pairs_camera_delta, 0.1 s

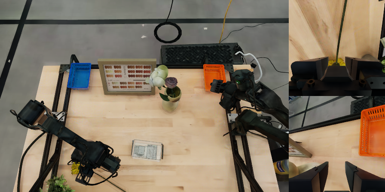R 325 -52 964, -47 -25 85, 85 12 51, 26. L -252 327 942, -35 59 73, -26 68 -68, 32. Camera 1047, -1 -40 -91

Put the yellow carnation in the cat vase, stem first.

R: position x=+0 y=+0 z=+0 grip=+1 | L: position x=-2 y=+3 z=+5 rotation rx=+0.1 ry=+0.2 rz=+0.3 grip=-1
